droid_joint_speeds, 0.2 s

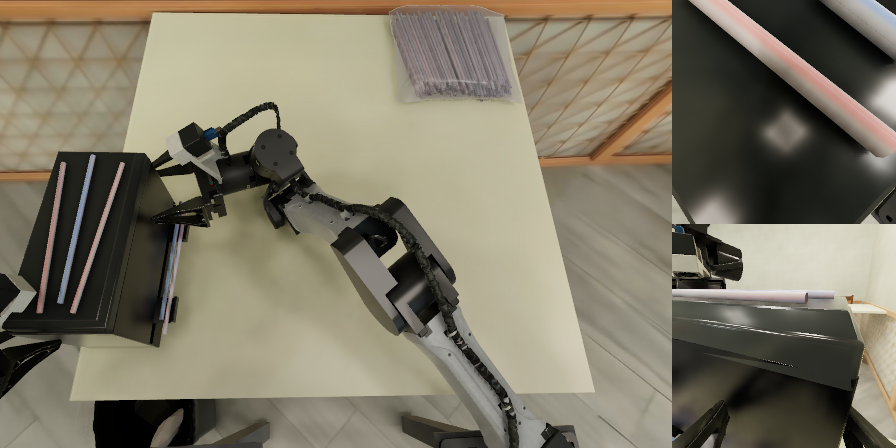R joints 38 160 115 67 -71 23, 378 268 136, -34 93 13, 94 35 -3, 78. L joints 63 86 67 -81 34 108, 183 377 149, 43 -40 -81, -67 -74 0, 41. Camera 107 33 660, 38 -4 -92, -4 -100 3

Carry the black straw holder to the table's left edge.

[0.01, 0.16, 0.05, 0.12, -0.02, 0.01, 0.17, 0.00, 0.03, -0.20, 0.21, 0.02, -0.01, 0.57]
